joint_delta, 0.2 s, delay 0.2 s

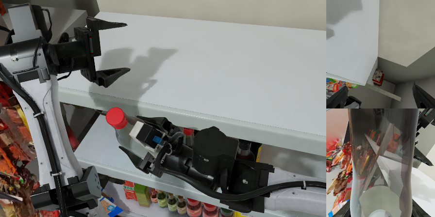R joints 76 62 55 12 15 -24, 129 133 398, 47 88 9, 80 -46 39, 66. L joints 20 88 138 -89 68 -68, 272 162 514, 60 -76 -25, 35 -3 94, 91. Camera -251 -21 867, 69 15 -71, 11 -99 -11

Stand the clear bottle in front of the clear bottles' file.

R525541429627617588459 L507497465517471484501
